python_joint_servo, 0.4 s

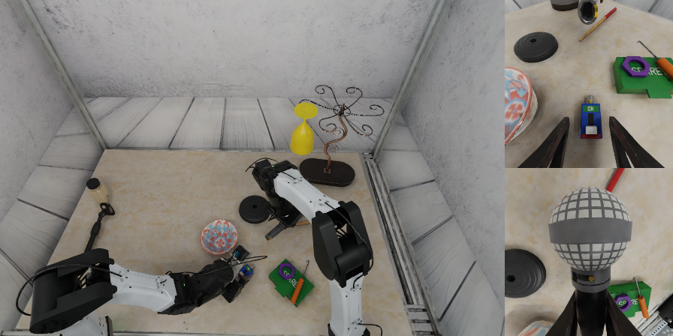R joints 27 114 93 -73 16 74, 343 -183 104, 7 -27 -96, -74 -66 14, 31. L joints -66 97 34 22 -17 -15, 204 -37 45, 55 -54 -63, -70 -71 0, 52. Camera -131 -80 895, 66 2 -75, 2 -100 -1
right.servo_j([0.477, 1.992, 1.630, -1.280, 0.279, 1.295])
right.gripper.move(0.031)
left.servo_j([-1.158, 1.701, 0.593, 0.377, -0.293, -0.260])
left.gripper.move(0.052)

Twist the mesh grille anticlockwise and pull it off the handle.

right.servo_j([0.506, 1.928, 1.534, -1.112, 0.363, 1.077])
right.gripper.move(0.017)
left.servo_j([-1.148, 1.437, 0.677, 0.010, -0.217, -0.298])
left.gripper.move(0.060)
